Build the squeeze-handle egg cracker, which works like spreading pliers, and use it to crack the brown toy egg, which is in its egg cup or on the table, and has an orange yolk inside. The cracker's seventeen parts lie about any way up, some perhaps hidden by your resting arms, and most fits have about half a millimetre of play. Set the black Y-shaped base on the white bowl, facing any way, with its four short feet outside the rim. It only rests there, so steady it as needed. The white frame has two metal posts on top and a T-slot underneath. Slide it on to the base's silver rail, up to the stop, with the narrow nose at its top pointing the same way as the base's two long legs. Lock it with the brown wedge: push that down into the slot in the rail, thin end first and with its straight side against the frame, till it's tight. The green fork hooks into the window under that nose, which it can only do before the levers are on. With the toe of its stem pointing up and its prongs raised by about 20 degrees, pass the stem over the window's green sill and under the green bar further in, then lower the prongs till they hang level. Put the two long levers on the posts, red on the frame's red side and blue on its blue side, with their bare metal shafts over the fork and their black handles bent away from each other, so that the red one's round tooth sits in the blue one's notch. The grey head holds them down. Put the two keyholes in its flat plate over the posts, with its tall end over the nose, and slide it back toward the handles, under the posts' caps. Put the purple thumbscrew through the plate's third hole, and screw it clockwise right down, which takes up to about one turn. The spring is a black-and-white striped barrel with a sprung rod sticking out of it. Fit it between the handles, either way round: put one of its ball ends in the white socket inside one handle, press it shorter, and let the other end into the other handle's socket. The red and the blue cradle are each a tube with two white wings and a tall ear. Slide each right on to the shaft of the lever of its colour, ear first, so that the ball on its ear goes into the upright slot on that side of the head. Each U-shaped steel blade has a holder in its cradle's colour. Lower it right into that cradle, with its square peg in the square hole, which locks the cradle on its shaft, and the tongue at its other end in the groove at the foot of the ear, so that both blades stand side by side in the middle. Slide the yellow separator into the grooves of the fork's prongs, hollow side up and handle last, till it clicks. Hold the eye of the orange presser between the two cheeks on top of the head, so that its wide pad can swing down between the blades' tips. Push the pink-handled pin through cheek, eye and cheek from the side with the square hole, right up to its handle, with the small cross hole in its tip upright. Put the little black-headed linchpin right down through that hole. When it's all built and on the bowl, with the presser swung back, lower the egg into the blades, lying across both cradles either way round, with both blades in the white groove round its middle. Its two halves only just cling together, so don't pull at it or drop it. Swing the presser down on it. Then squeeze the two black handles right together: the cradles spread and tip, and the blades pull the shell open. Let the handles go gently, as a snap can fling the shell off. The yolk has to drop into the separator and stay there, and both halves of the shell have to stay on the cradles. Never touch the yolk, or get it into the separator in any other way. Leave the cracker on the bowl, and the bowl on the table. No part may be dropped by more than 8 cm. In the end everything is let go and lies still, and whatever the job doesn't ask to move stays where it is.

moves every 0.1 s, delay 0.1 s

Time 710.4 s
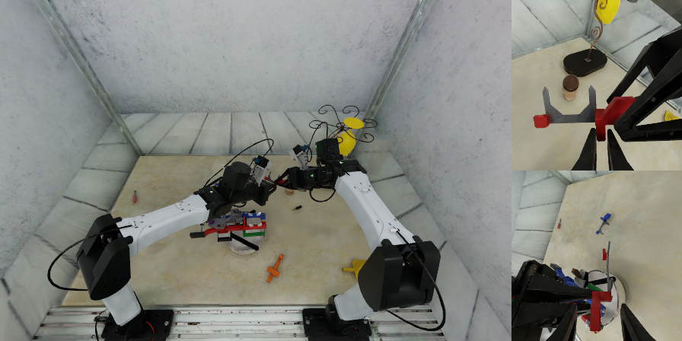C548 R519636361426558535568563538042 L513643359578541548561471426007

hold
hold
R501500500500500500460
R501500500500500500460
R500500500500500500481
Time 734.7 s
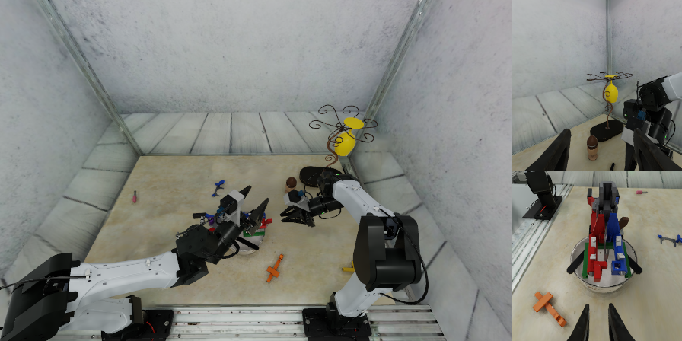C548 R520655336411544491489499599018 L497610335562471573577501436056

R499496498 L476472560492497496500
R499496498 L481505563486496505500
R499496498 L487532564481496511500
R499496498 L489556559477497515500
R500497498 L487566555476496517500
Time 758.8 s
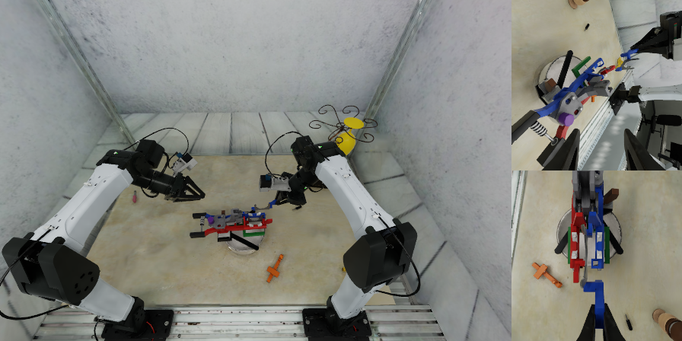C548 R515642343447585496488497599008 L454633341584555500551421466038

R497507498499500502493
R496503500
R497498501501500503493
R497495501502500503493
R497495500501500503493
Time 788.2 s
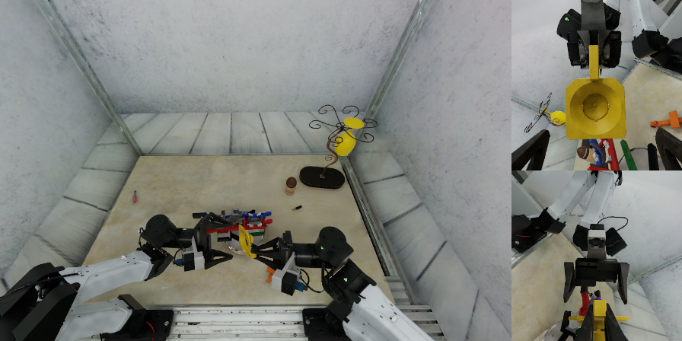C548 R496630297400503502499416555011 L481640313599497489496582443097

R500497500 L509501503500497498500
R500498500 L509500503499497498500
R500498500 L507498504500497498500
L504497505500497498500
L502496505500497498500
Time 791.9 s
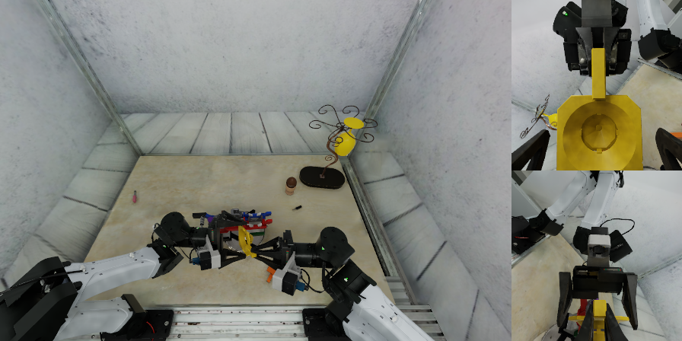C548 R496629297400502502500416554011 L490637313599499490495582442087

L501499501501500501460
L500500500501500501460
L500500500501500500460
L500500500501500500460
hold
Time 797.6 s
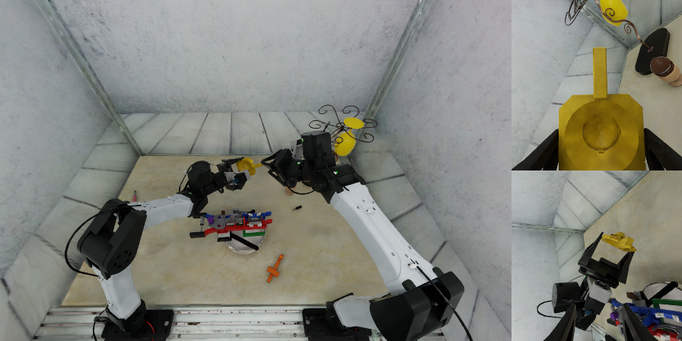C548 R508616364437549560551585485044 L487642385580510560529581448072

R503523534482523509500 L498485501506500499490
R500516523491514505500 L499486501506500499490
R502506515497509503500 L499486500506500499490
R501495510501505502500 L499486501506500499490
R500492508503503502500 L498486501506500499490
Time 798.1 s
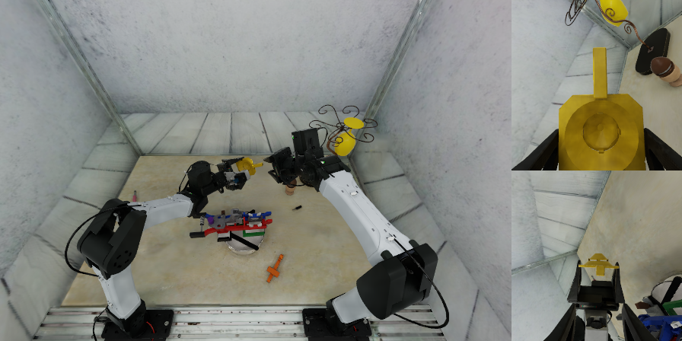C548 R511626372447559562537581455044 L487642386580510560529581448072

R499492507504502501500 L498486501506500499490
R499493507503502501500 L499486501506500499490
R499494507504501501500 L499486500506500499490
R499494507504501501500 L499486501506500499490
R499494507504501501500 L499486501506500499490
R499494507503501501500 L498486501506500499490
R499494507504501501500 L499486501506500499490
R499494507504501501500 L499486501506500499490
R499494507504501501500 L499486501506500499490
R499494507503501501500 L498486501506500499490
R499494507503501501500 L498486501506500499490
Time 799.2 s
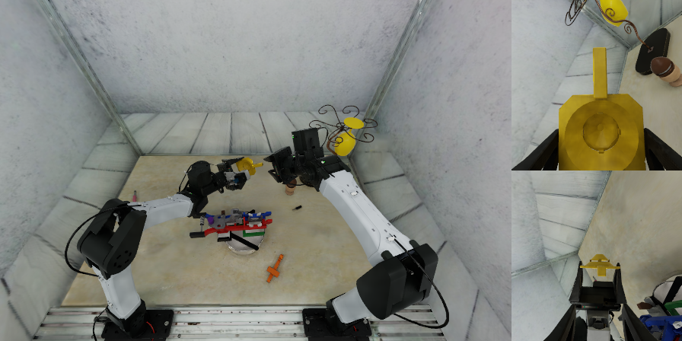C548 R511625372448558562536581455044 L487642386580510560529581449072

R499495506503501501500 L499487500506500499490
R499495506503501501500 L500487500505500499490
R500495506503501500500 L500488500505500499490
R500496505 L499488500505500499490
R500496505 L499489500505500499490
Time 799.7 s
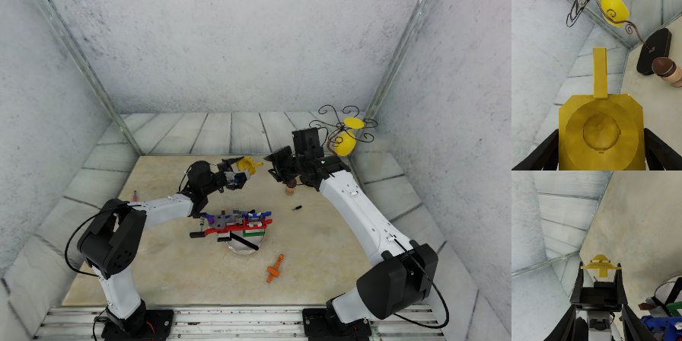C548 R511625373448558563536582455044 L487641386580509560529581450072

R500496505 L499489500505500499490
R499496505 L499489500504500499490
R499496505 L499489500504500499490
R499496505 L499490500504500499490
R499496505 L499490500504500499490
R496506510501501501500 L499490500504500499490
R493514514500502501500 L499490500504500499490
R492520516 L499490500504500499490
R491521515 L499490500504500499490
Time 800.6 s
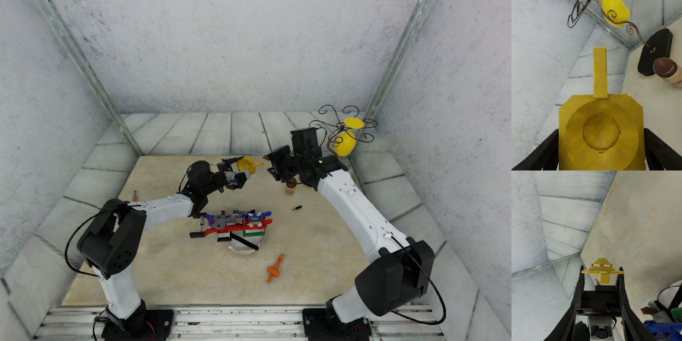C548 R510626375448557564535582456044 L487641386580508560529582450072

R492519513 L500492499503500499490
R492517511 L500494499
R493515509 L500495499
R496512506 L499496500
R497511506 L499496500
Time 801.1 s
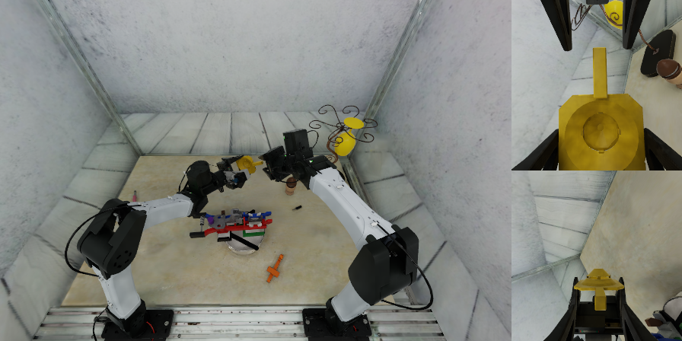C548 R506630379448557564535582456044 L488639386580506560529583452072

R497511506 L499497499
R495513506 L500497499
R494513507 L500497499
R496510505 L499497499
R499508504 L499497500
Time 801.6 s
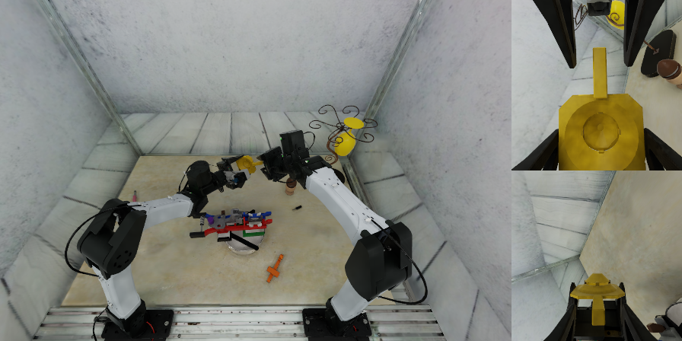C548 R505632381448557564535582455044 L488639386580506560529583452072

R500505502 L499497500
R500504502 L500497499
R500504501 L500497499
R500505501 L500497499
R500505501 L499497500
R500505501 L499497500
R500505501 L499497500
R500505501 L500497499
R501505501 L500497499
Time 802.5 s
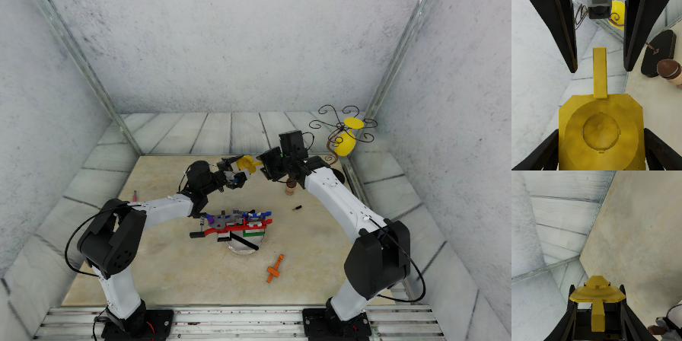C548 R504633382448557564535582455044 L488639386580506560529583452071

R500505500 L500497499
R501506500 L499497500
R501505500 L499497500
R501505500 L499497499
R500505499 L500497499
R501505500 L500497499
R501505499 L500497499
R501505499 L500497499
R501505499 L499497499
R501505500 L499497500
R501505499 L499497500
R501505499 L500497499
R500505499 L500497499
R500505500 L500497499
R501505500 L499497499
R501505500 L499497500
R501504499 L499497500
R501504499 L500497499
R501504499 L500497499
R500504499 L500497499
R501504499 L499497500
R501504499 L499497500
R501504499 L499498500
R500504499 L500498500
R501504499
R500504500 L499498500
R500504500 L499498500
R500503500 L500498500
R501503500 L500498499
R501503499 L500498500
R501503499 L499498500
R500503500
R500503500 L499498500
R500502500 L500498499
R500502500 L500498499
R500502500
R500502500
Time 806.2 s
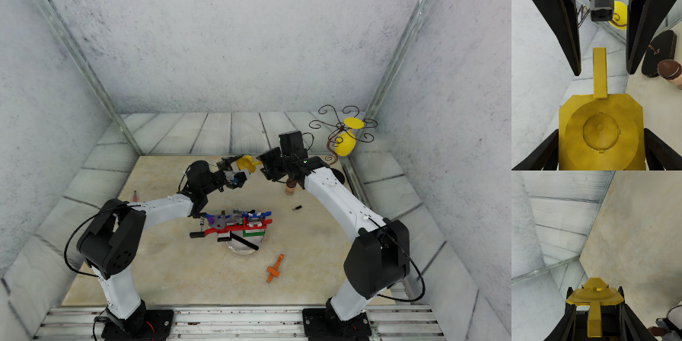C548 R504633382448557564535582455044 L487639386580506560530583453071

R500502500
R500502500
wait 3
R501501499500500501460
R501501499500500501460
R501500499500500500478
R502503497498500500490
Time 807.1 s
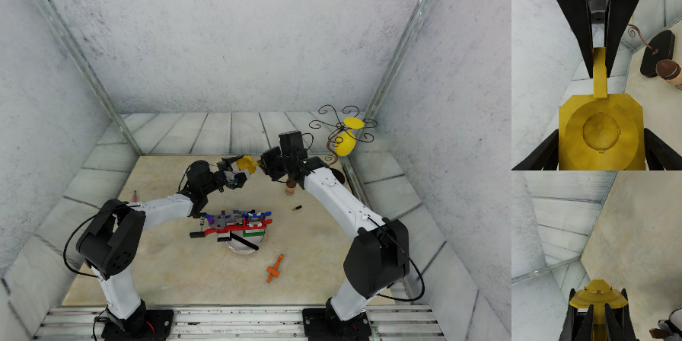C548 R504633383448556565534583456010 L488639385580507560529583452071

R502503497498500500491
R502503497498500500491
R502503497
R502503497
R502503497
R502503497
R501503497
R501503497
R501503497
R501503497
R501503497
R501503497
R501503497
R501503497
R501502497 L500498501
R501502498 L500497501
R501502498 L500497501
R501501498 L500497501
R501502497 L500497501
R501502497 L500497501
R501502498 L500497501
R501502498 L500497501
R501502497 L500497501
R501502497 L500498501501500500517
R501502498 L500497501501500500517
R501502498 L500497501501500500515
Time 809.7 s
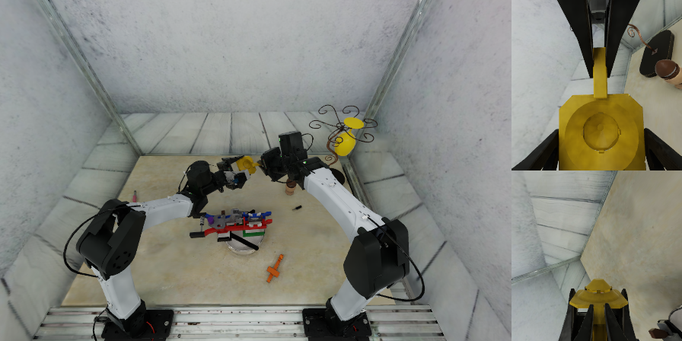C548 R504634383448556565534583455011 L488639385580506560529583452079

R501499498
R501499498 L501502500
R501499498
R501499498 L501502499
R501499498
R501499498
R500499498 L501502500
L501502499
hold
hold
L501502500
L501502499
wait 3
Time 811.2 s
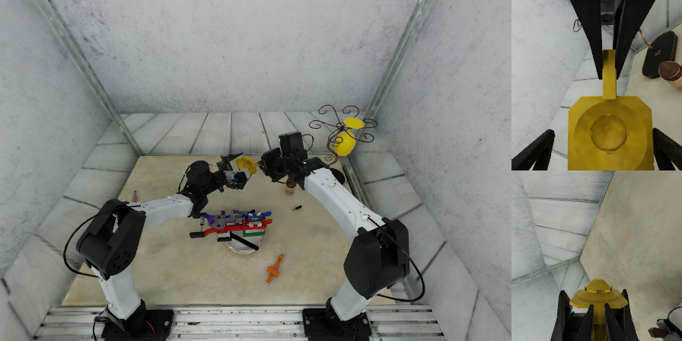C548 R504634382448556564534583455010 L488638385580505560530583453087

L500502500
hold
L499502501
L499502501
L499501501
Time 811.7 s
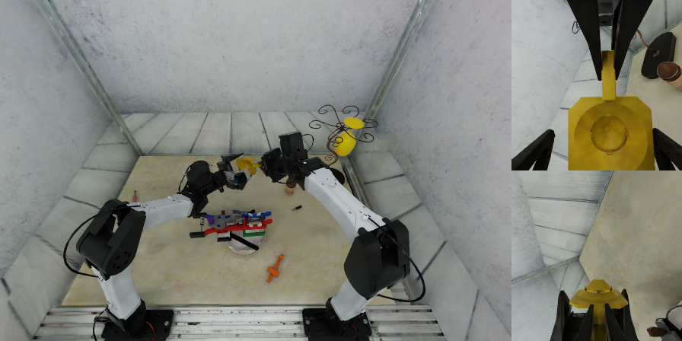C548 R505634382448557564534582454010 L488638385580505559529583453087

L499501502
L499501502
L499501502
L499501502
L499501502
L499501502
L499501502
L499502501
L498502501
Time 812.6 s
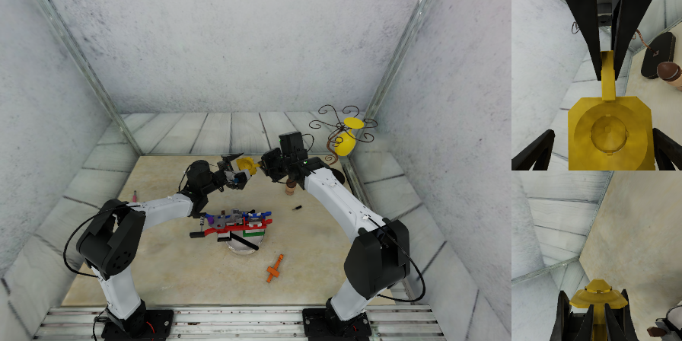C548 R505634382449557564534582454010 L488638385580506559529583453087

L498502501
L498502501499499500510
L498502501499499500510
R499498501 L498502501499499500506
R499497502 L498503501
R499497502 L498503501
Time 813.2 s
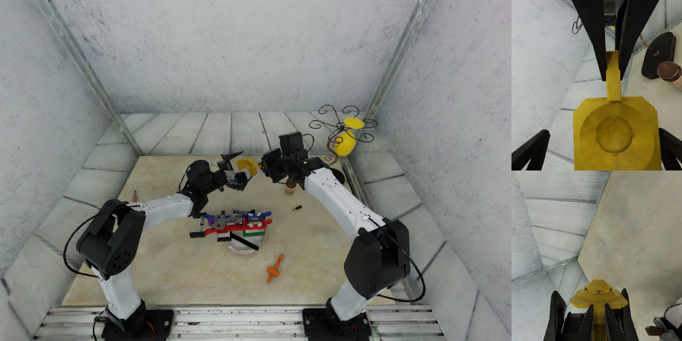C548 R505635382449558564535581453010 L488638385580505559529583453097

R499497502 L498503501
R499497502 L498503501
R499497502 L498503501
R499497502 L499503501
R499497502 L499503500
R499497502 L499503500
R499497502 L499503500
R499497502 L499503500
R499498502 L499503500
R499498502 L499503499
R498498501 L499503499
R498498501 L499503499
R499498501 L500503499
R499498502 L500503499
R499498502 L499503500
R499498502 L500503499
R499498502 L500502499
R499498502 L499503499
R499498502 L500503499
R499498502 L500503499
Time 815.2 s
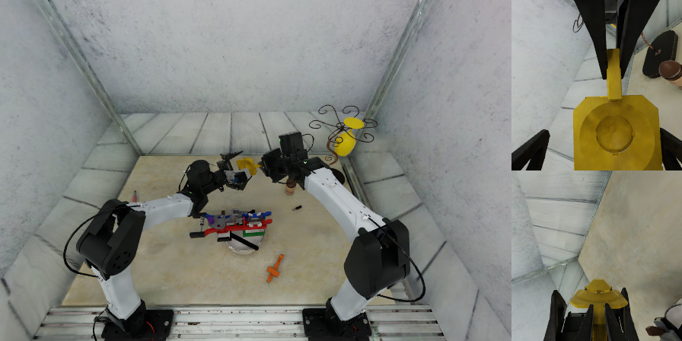C548 R505635382449558564534582454011 L488638386580505560530583453097

R499498501 L500503499
R499498501 L500503499
R500498501 L500503499
R500498501 L500503499
R500498501 L500503499
L501503498
R513521496492499498490 L489502489
R527543490483498496490 L477502480
R539563481474497496490 L465500469491504503460
R548581473467498494490 L461493464485507506460
R549589461460497497490 L460490453472512508463
R541581451459495502490 L466504438458517510483
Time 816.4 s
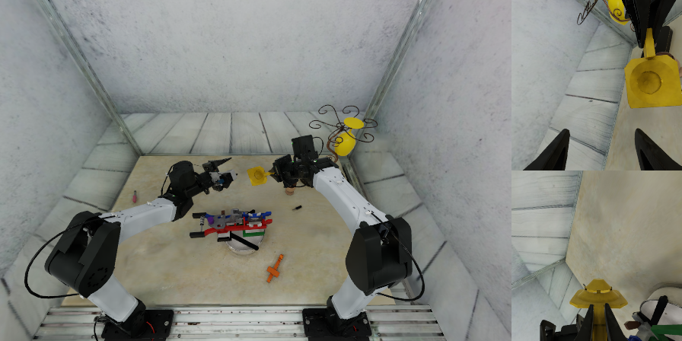C548 R517648379449569551536571439010 L474633379578510562529581449054

R537566442458496509491 L479524423445521509491
R535555436457497514490 L486534414438521506500
R531542432456501521490 L497544406434520503500
R526532429456503526490 L503544401431519500500
R517517433457507531490 L514540416442515499500
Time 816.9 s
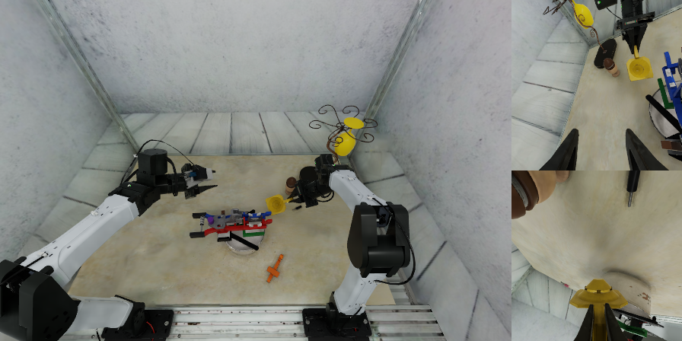C548 R535670361440579517528539412011 L463631358584541536514547413041

R509505439460511534490 L522534431455511498500
R494496451468509529490 L520522452470508498500
R482491461476507522490 L514515466480506498500
R480490475484504515490 L507510478486505498500
R484491482488502510490 L505508482489505498500
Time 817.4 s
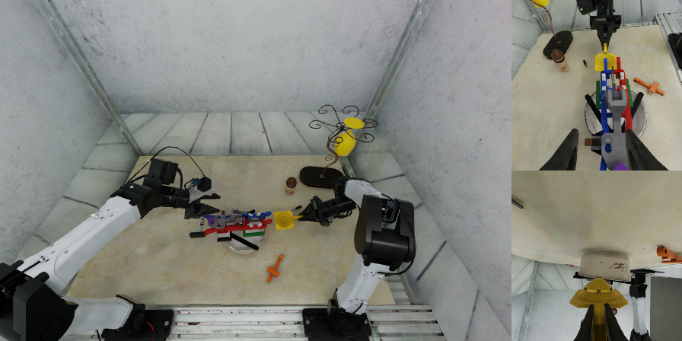C548 R540675345421561501509514401011 L467639342586550512508511401041

R490492487490502507490 L505508483491505498500
R492493488490502505490 L505508484491505498500
R493493488490502505490 L506508484492505498500
R493494487490502505490 L506508484492505498500
R493494487490502504490 L506508484492505498500
